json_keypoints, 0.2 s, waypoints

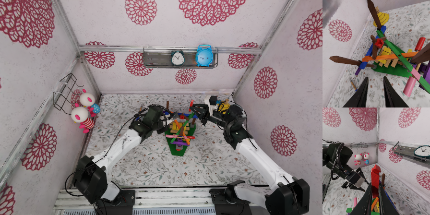R 336 -87 362, 53 85 -1, 85 -53 3, 13. L 346 30 223, 56 -54 -63, -83 -37 -42, 33. Camera -93 83 909, 62 -3 -79, -2 -100 2
{"right": {"points": [272.3, -189.0, 363.5, 321.9, -78.5, 362.0, 350.2, -96.2, 362.9]}, "left": {"points": [279.2, 94.0, 299.0, 324.3, 19.7, 212.0, 368.4, 39.3, 234.5]}}

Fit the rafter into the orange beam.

{"right": {"points": [296.5, -179.7, 328.3, 324.4, -63.0, 338.1, 342.4, -68.5, 331.3]}, "left": {"points": [279.3, 93.6, 299.2, 323.8, 19.2, 211.9, 368.5, 38.9, 234.6]}}
